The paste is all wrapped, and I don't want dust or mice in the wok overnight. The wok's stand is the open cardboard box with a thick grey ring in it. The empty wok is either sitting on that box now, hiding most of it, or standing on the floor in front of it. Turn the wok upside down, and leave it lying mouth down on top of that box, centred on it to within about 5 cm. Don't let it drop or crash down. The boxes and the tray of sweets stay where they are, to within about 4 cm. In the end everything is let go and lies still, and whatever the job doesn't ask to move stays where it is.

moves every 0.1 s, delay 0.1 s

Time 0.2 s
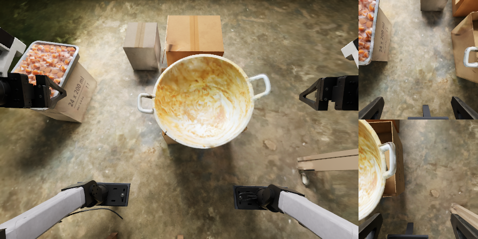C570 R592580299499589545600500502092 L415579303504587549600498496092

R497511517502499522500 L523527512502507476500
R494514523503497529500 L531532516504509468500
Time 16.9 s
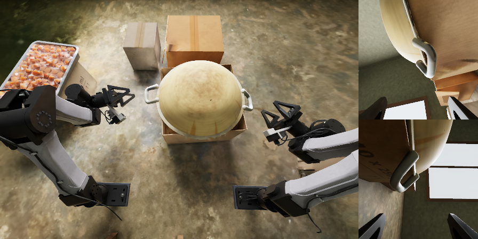C570 R591632314429501571497400499084 L450634329597504526489596526084

hold
hold
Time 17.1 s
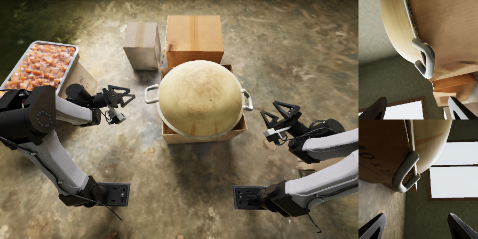C570 R591633314429502571500400502084 L450634328597504526489597524084

R500497500502500498500
R500497500503500498500
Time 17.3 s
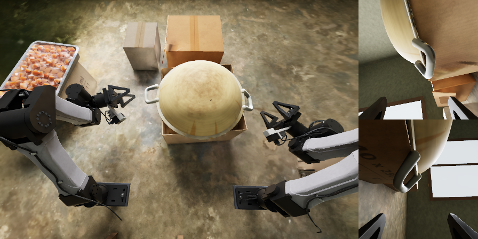C570 R591633314429502571500400503084 L450634328597504525489597523084

R500496501503500498500
R500497500
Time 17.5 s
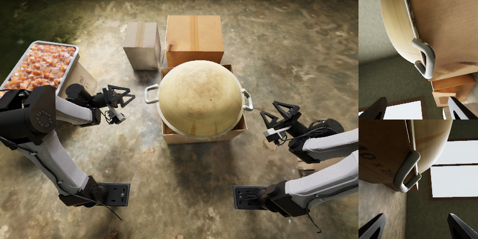C570 R591633314430502571500400502084 L450634328597504525490597522084

hold
hold
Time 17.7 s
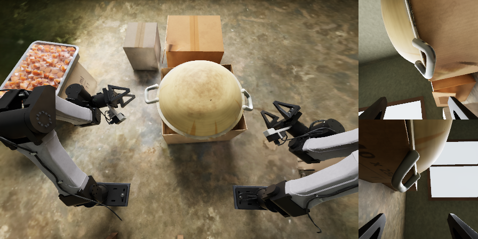C570 R591632314430502571499400501084 L450634328597504525490597523084

hold
R499502500
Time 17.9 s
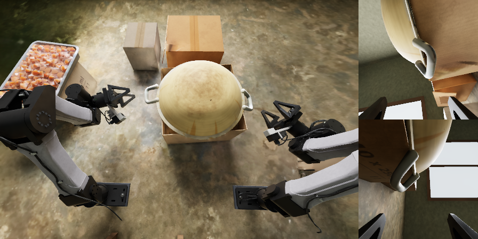C570 R591632314430501571498400500084 L450634329597504526489597523084

R499503500
R499504500
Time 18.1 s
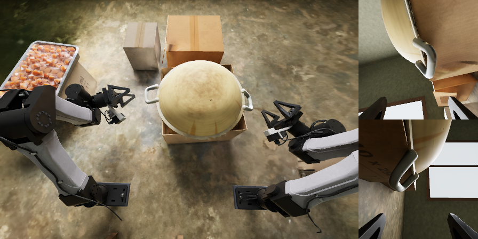C570 R591631314430501571498400499084 L450634329597504526489597524084

R499504500
R499504500
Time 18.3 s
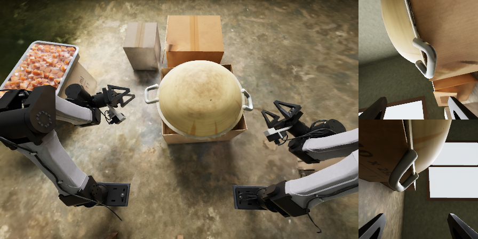C570 R591631314430501571498400499084 L450634329597504526489596524084

R499502500
hold
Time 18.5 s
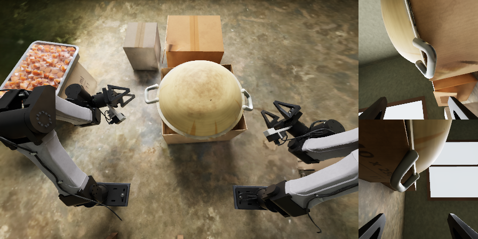C570 R591632314430501571498400500084 L450634329597504526489596524084

hold
hold
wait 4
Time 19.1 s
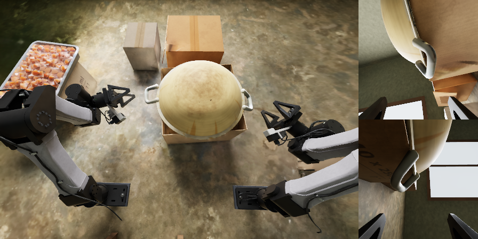C570 R591632314430501571499400500084 L450634329597504526489597524084

hold
hold
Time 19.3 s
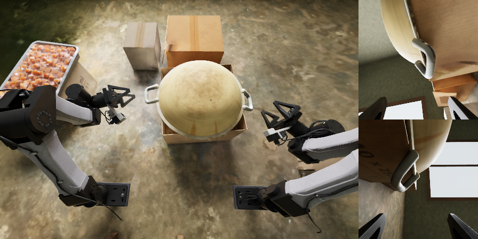C570 R591632314430501571499400500084 L450634328597504526489597524084

hold
hold
